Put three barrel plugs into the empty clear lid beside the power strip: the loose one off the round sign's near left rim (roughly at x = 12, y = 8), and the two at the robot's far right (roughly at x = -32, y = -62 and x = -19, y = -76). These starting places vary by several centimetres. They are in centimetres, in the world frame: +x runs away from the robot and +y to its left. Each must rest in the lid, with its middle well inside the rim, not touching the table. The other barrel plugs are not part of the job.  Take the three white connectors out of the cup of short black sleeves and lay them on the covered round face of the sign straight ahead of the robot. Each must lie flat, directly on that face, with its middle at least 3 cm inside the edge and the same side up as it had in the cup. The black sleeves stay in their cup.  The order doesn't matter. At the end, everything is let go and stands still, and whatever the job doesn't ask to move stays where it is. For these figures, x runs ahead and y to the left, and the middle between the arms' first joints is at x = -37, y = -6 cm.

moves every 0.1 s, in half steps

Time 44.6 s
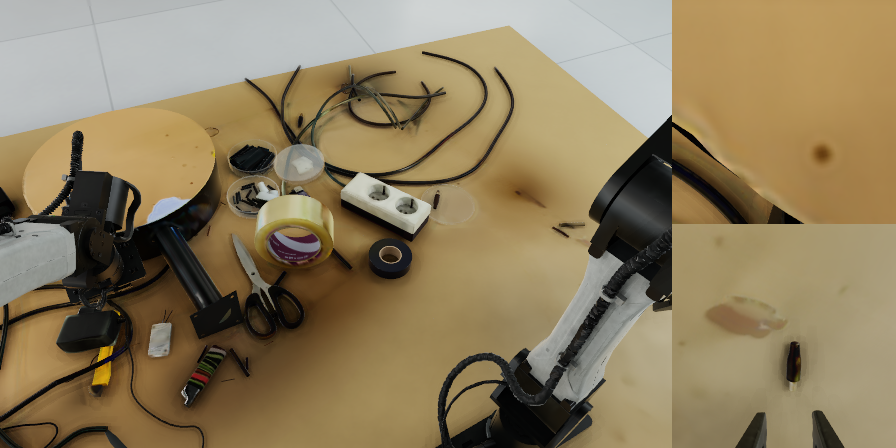C549 R607663352502600508592501461026 L419671371474586543589504546009

R505494503
R503496502
hold
hold
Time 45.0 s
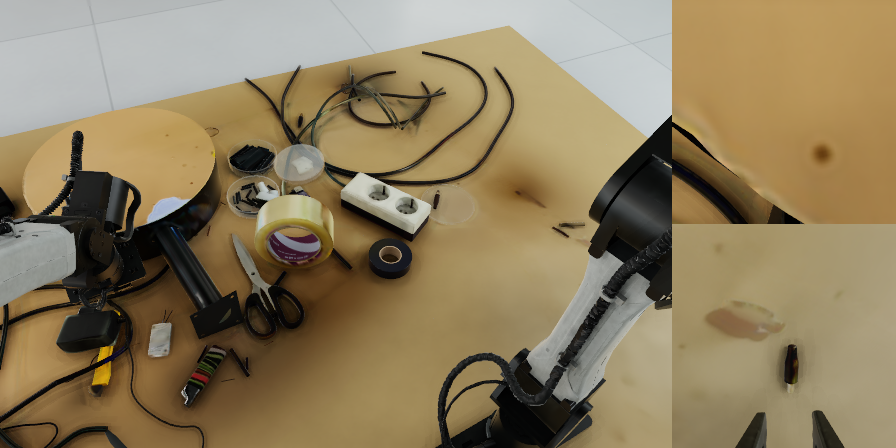C549 R608663353502600508592501461026 L419671371474586543589504546009

hold
R502502501500504500500 L502492497
R505506503500506500500 L501484494
R506520506500508500500 L505444480
R508534507500508500500 L508402466503502499500
R506550506499508502500 L531348442503506499500
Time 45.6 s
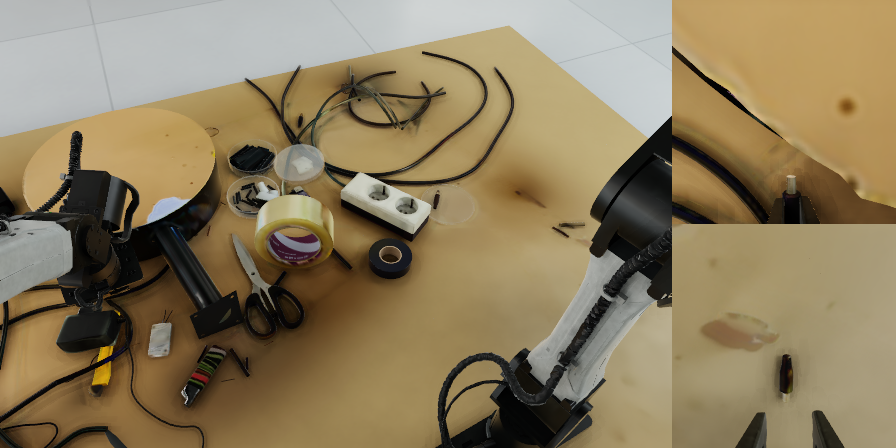C549 R610664354505599510591500460026 L419668367474588539589506546009

R501564503496506502500 L554302434510510499500
R492560498495504504500 L603308433512518500500
R486552492494504506500 L641342427510526499500
R486538492495504504500 L669408431503530499500
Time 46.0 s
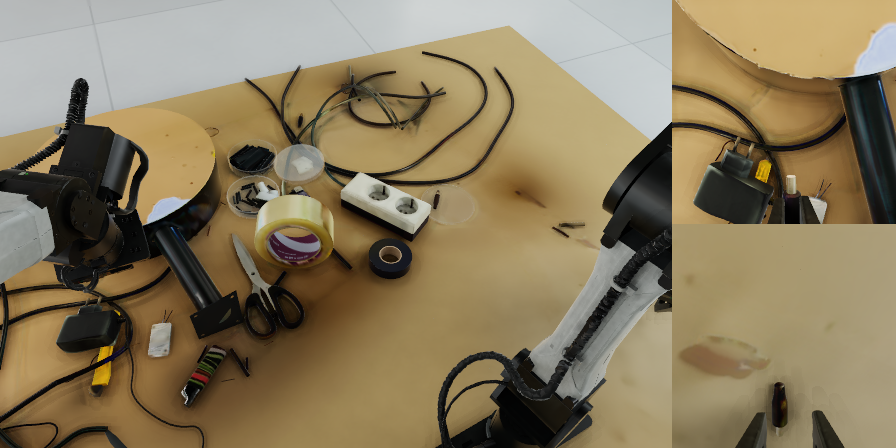C549 R611669356505599511591500459026 L435643357479586546594505534009

R484532491495504504500 L674450439501530498500
R481530489494502506500 L670466450504526498500
R480530486493502508500 L669464459509526496500
R478528485493502508500 L670472469513524494500
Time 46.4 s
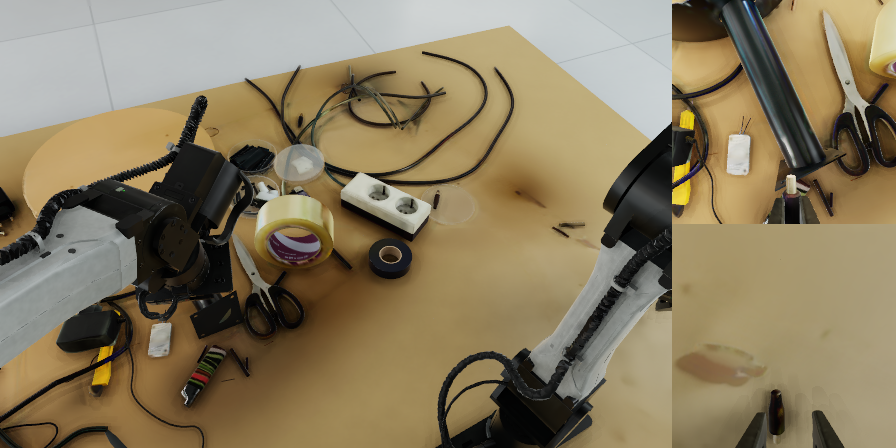C549 R612670356507599512591499458026 L464641347488588546599507513009

R478528485492502509500 L676490472511526493500
R480524486493502508500 L675530474507526495500
R489514491495502504500 L674562471505526496500
R493506496 L657578475506522497500
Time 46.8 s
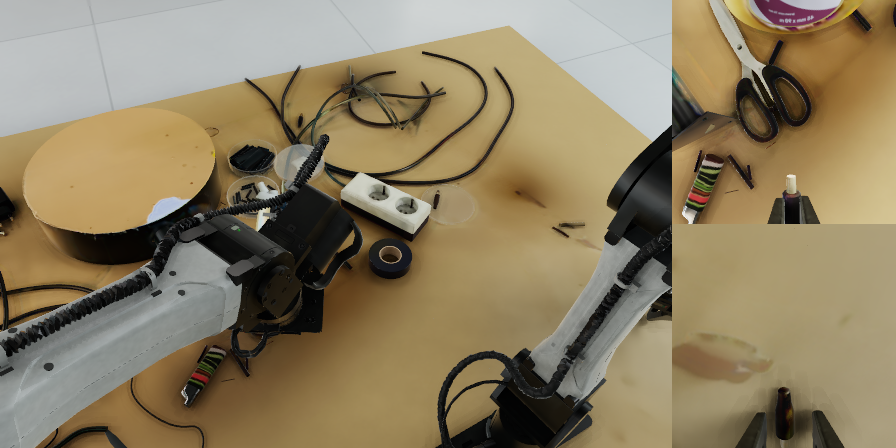C549 R609672354503600509590501457026 L492648339495589546599508494009

L648576488512518491500
L614566506515510486500
L587560518517504482500
L557544526517500482500
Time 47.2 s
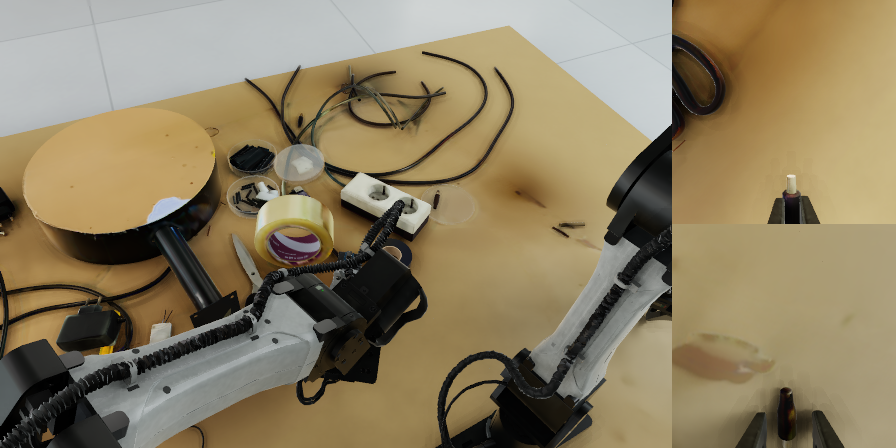C549 R609672355503600509590501457026 L506663335499589545598509484009

L539536525516496484500
L527524518514496487500
L522514515510496490500
L521506512510496490500
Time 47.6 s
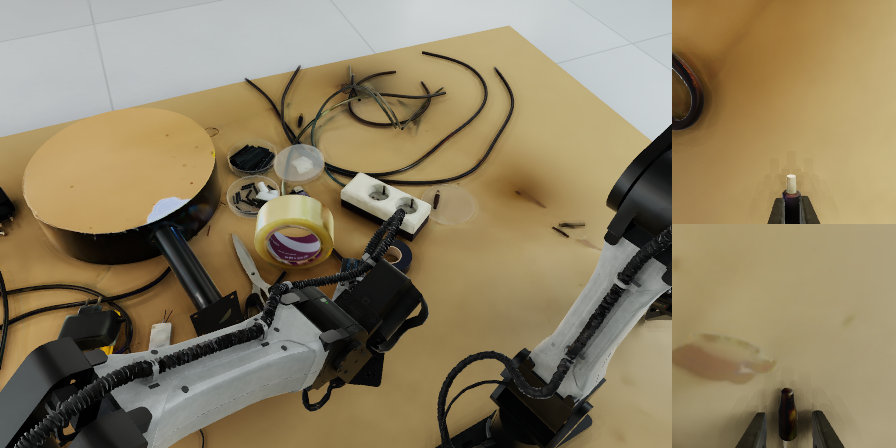C549 R609673355503600509590501457026 L508667336501588547598507484009

L519502511510496490500
L517500510509496492500
L517502507509496492500
L515502506508496493500
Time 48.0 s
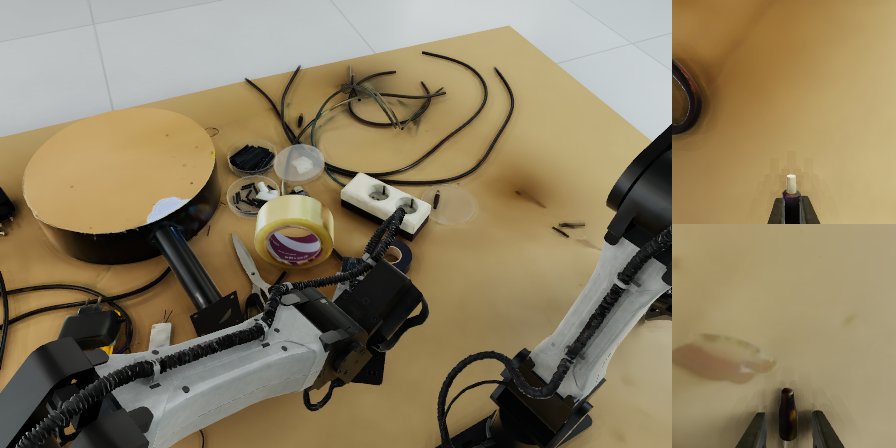C549 R609673355503600509590501457026 L508667337502587549599506485009

L515502506507498492500
L513498505506498494500
L509498505
L503500502
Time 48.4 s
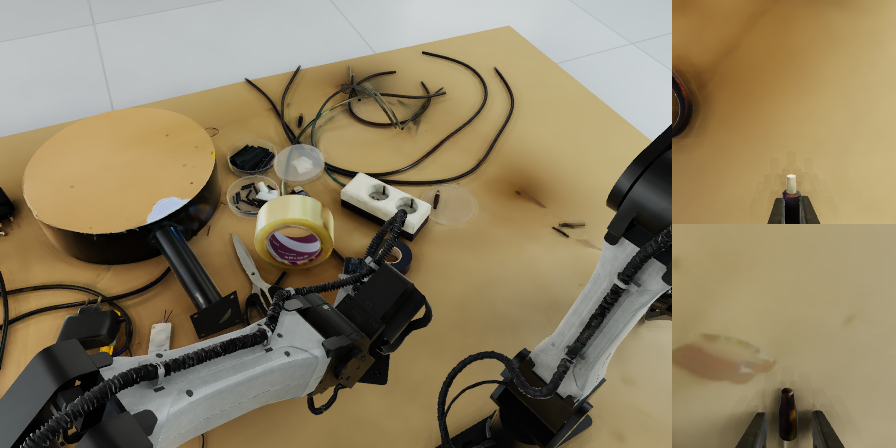C549 R609673355503600509590501457026 L510667337504586551599504486009

hold
hold
hold
hold
hold
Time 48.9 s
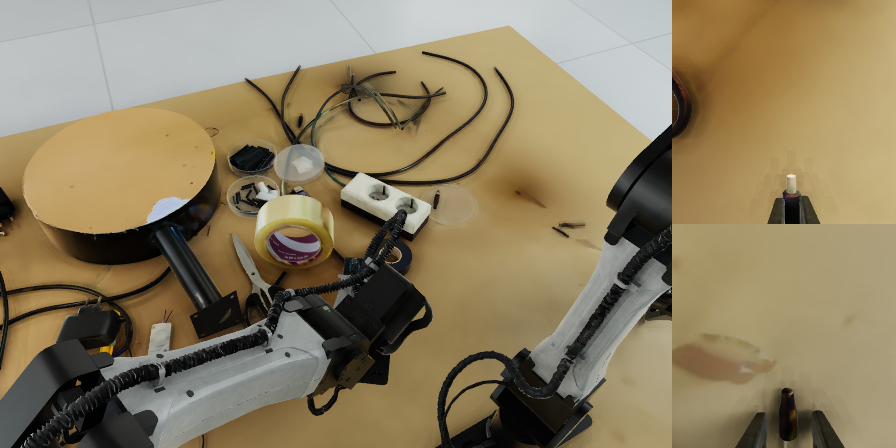C549 R609673355503600509590501457026 L510667337504586551599504487009

R501500498500500500482
R500500500500500500482 L498504499
R500500500500500500491 L498510499
L498516499
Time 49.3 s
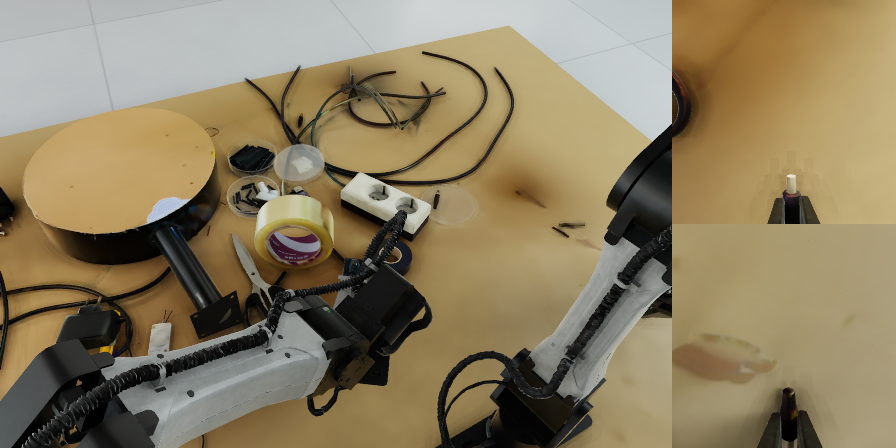C549 R609673355503600509590501457009 L510668337503586551599504487009

R500498500 L500520500
R500496500 L502520501
R500474500 L503512502
R499450502 L502506504
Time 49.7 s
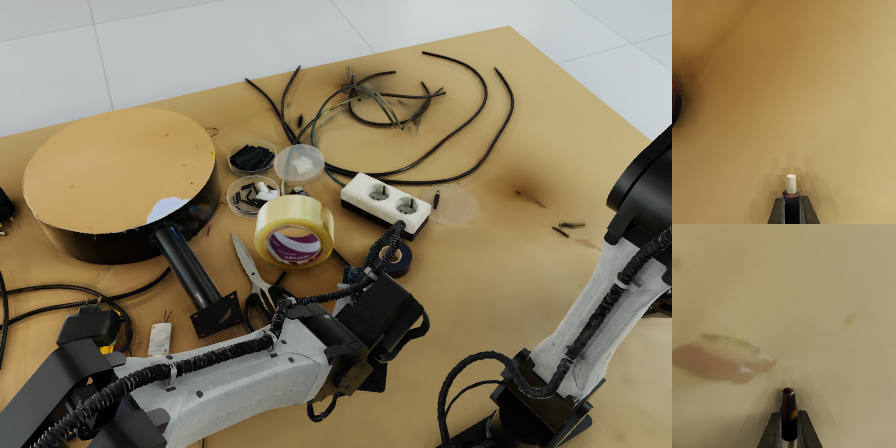C549 R609672355503600509590501457009 L509671337503586550599505487009

R488422514 L504500505
R478396526501498498500 L504498505
R447404555505494496500 L503498502
R418428570502494497500
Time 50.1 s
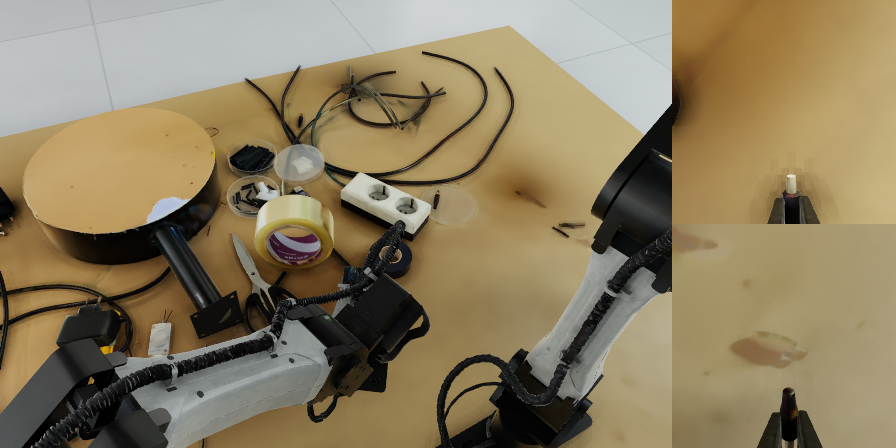C549 R604663361503599510592501462009 L510671337503586551599504487009

R384458585500494500500
R373470595499496502500
R376470606501500498500
R381470614504504498500
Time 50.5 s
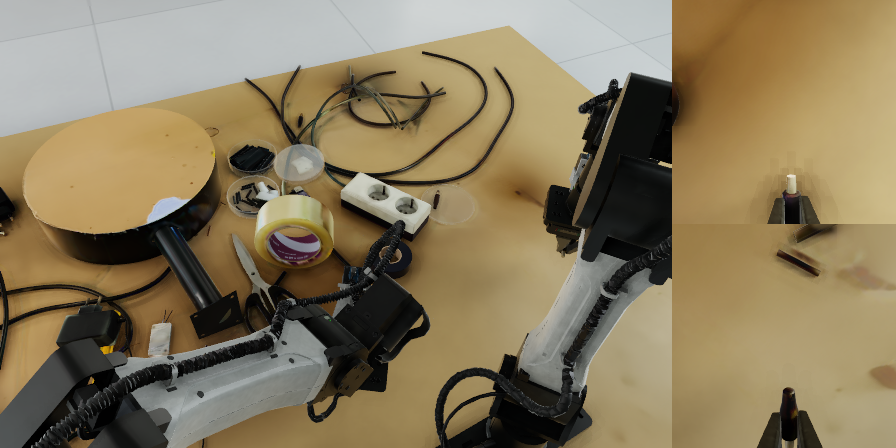C549 R582661377501600509596501473009 L510671337503586551599504487009

R380480616501504498500
R380486611498506499500
R384486609498504499500
R389486604498504499500
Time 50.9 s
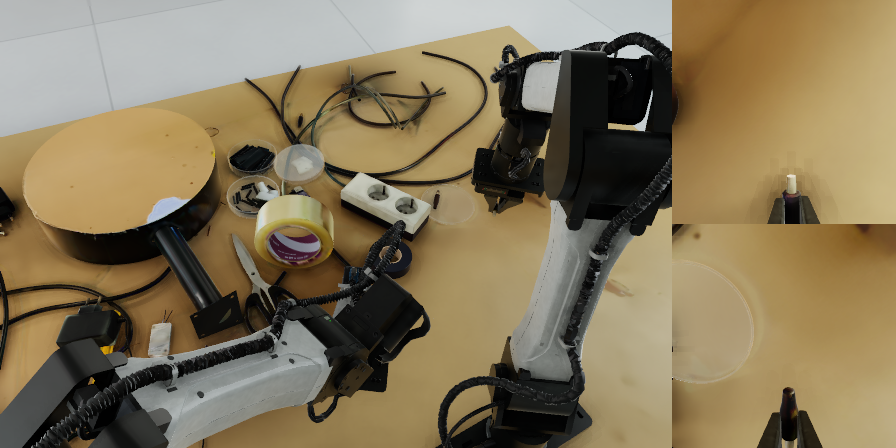C549 R560661396501600510598501479009 L510671337503586551599504486009

R410486584
R428486565497506498500
R461486535497508498500
R484488516496508495500
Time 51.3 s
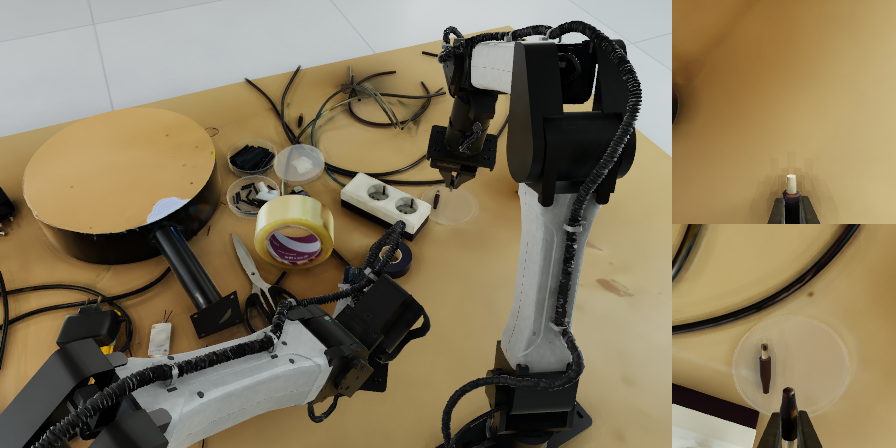C549 R546660407500599510598502481009 L510671337503586551599504486009

R501494503496508495500
R506498501496506495500
R508514502
R508530502
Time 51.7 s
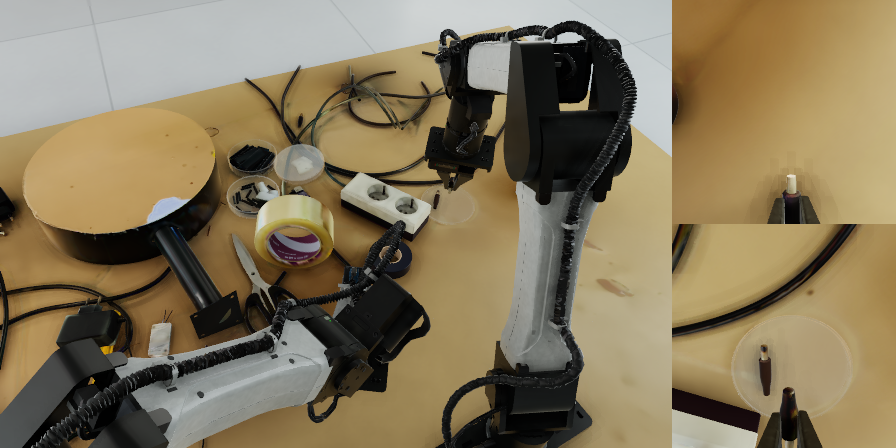C549 R546662407501600509598501479009 L510671337503586551599504486009

R507546504
R506560501
R507552504
R505538507
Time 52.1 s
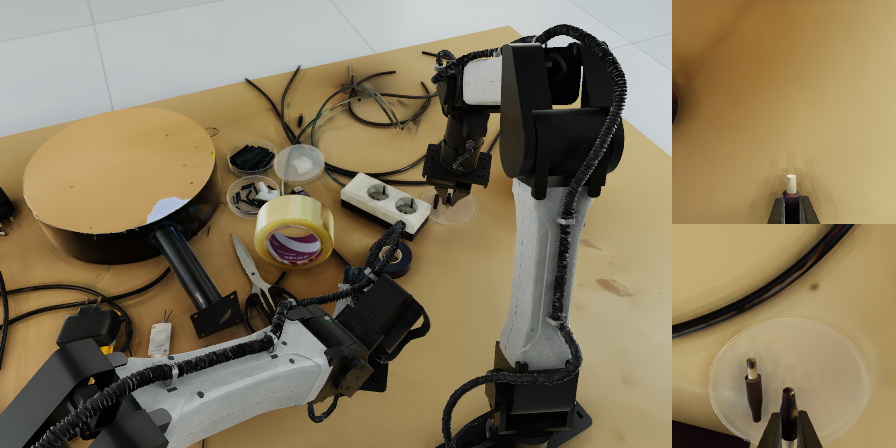C549 R547670406501600506598500479009 L510671337503586551599504486009

R505518512505502499500
R506508510
R506504506
R507502504
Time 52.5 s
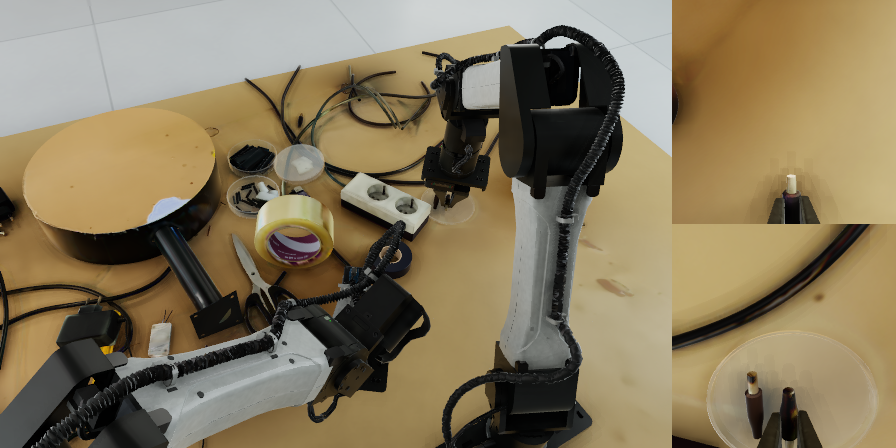C549 R546671407501600508598501479009 L510671337503586551599504486009

R505502503
R505502503
R506502501
R506502501
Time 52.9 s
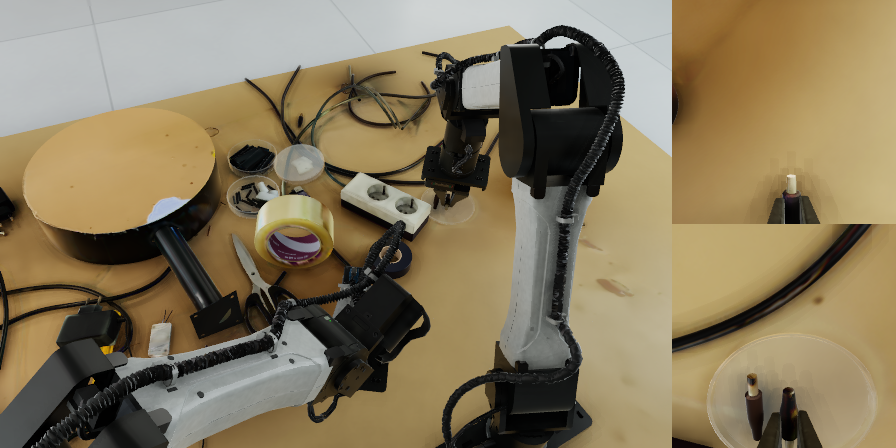C549 R547671407501600508598501479009 L510671337503586551599504486009

R504502500
hold
hold
hold
hold
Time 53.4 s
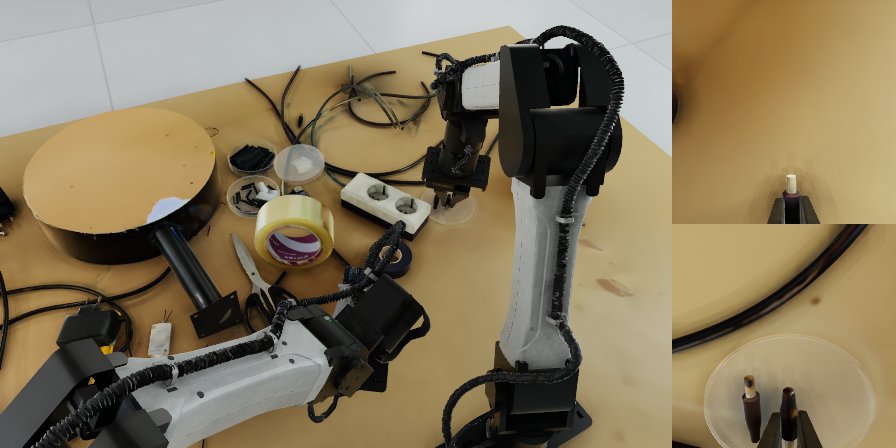C549 R547671407502600508598500478009 L510671337503586551599504486009

L500500500500500500512
L500500500500500500512
L499500502500500500508
hold
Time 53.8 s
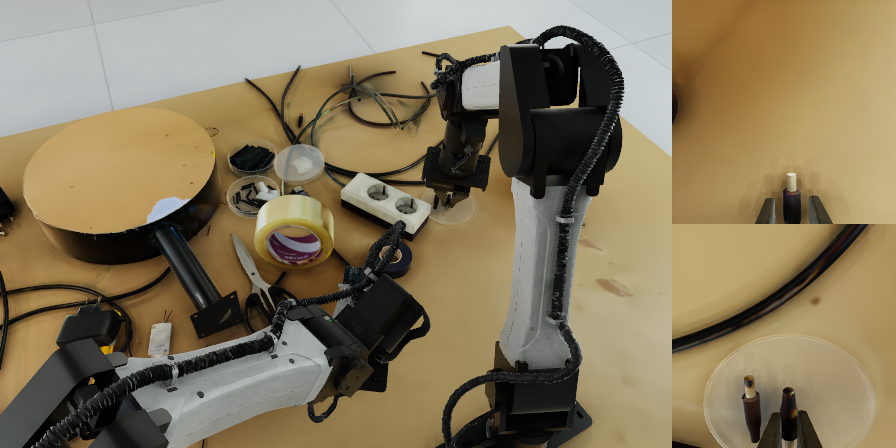C549 R547671407502600508598500478009 L510671337503586551599504486020

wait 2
L500496500
L499492497
L490466478
L481440461
L451410441
L425384434
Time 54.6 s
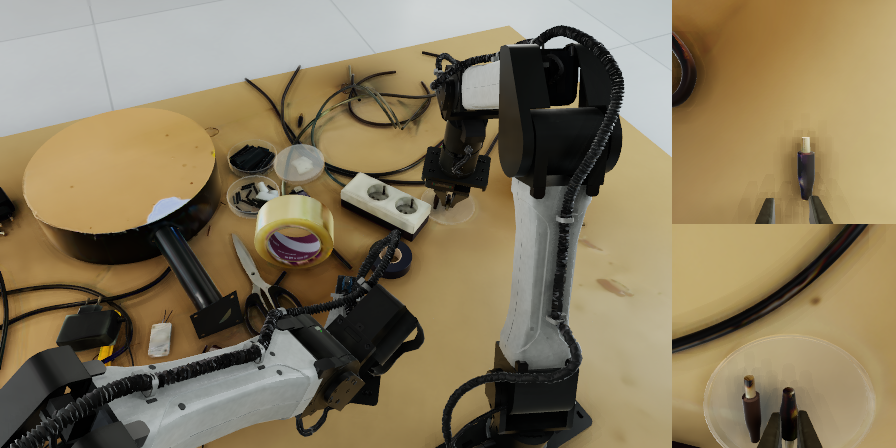C549 R547671407502600508598500478009 L505668330502587550599506485020

L389378432
L366386436
L348404435
L339416439
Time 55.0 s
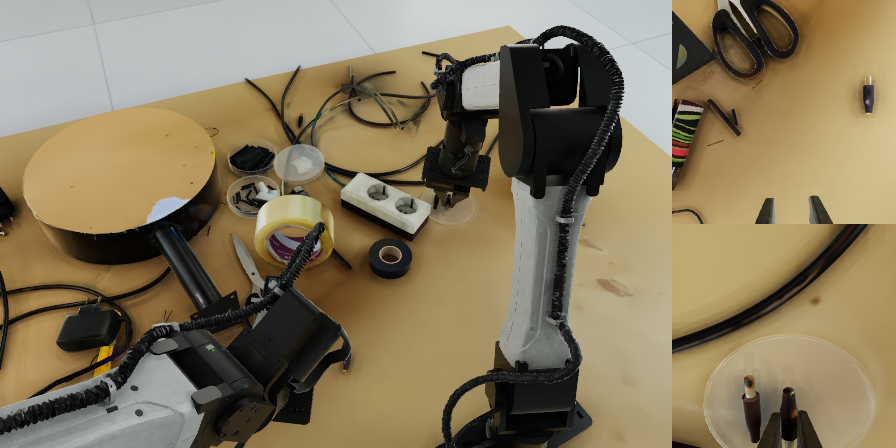C549 R547672407502600508598500478009 L485652319502585552599505488020

L342420434
L347424425497506498500
L347428421494508499500
L347432417491510499500
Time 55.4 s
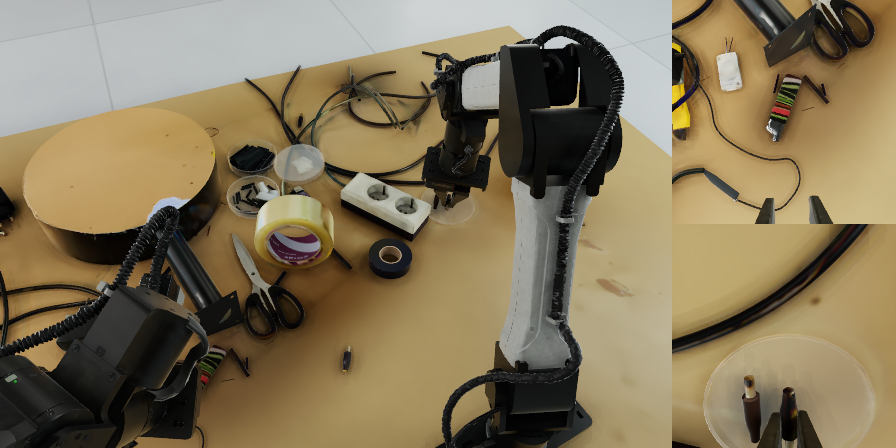C549 R547672407502600508598500478009 L458639311502583555600504492020

L357442415490512501500
L370452413487514502500
L406470423486516501500
L435484433486518501500
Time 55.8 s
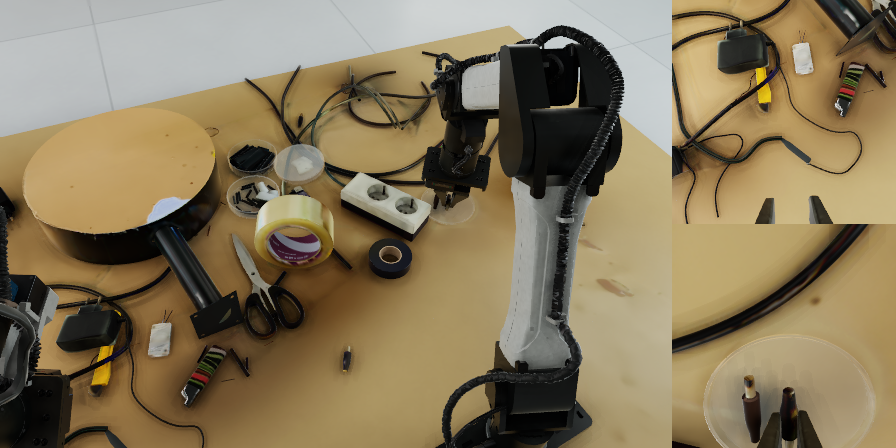C549 R547672407502600508598500478009 L436629303498583556600505495020

L474496448488520497500
L496498463489518496500
L509498473492514493500
L510498478495512493500
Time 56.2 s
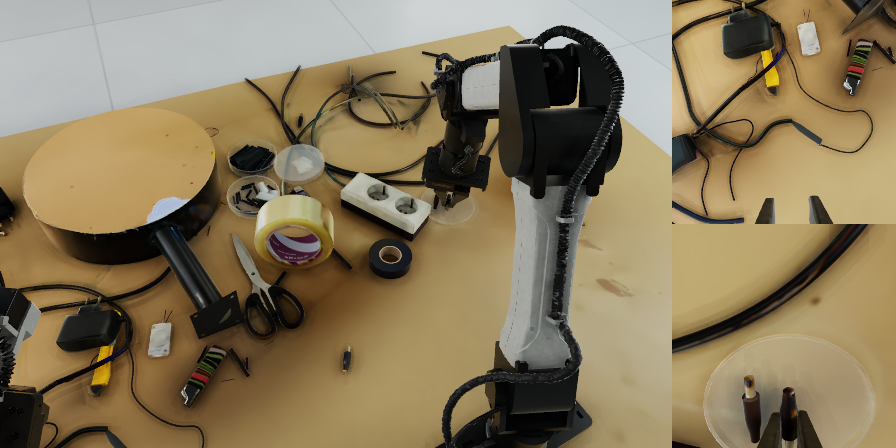C549 R547672407502600508598500478009 L433630299500585552599506489020

L507494483497508494500
L506494485499506495500
L506492485500506493500
L504492489500504493500
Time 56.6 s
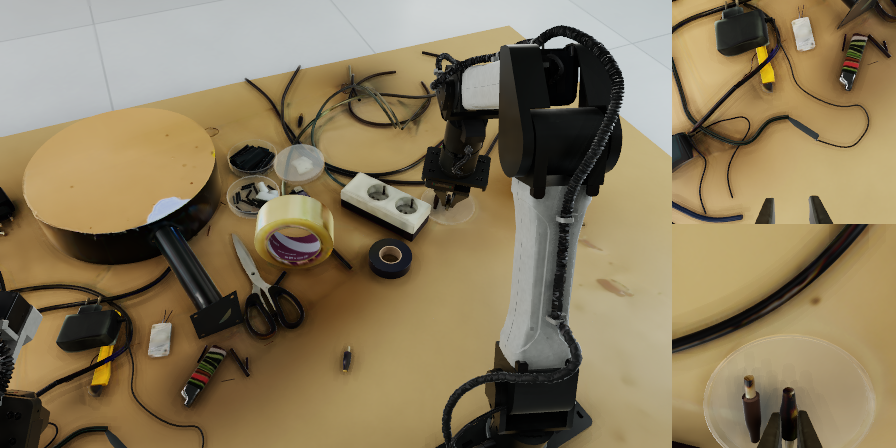C549 R547672407502600508598500478009 L433629298503586551599505487020

L504494493
L504498498
L503498499
L502496501
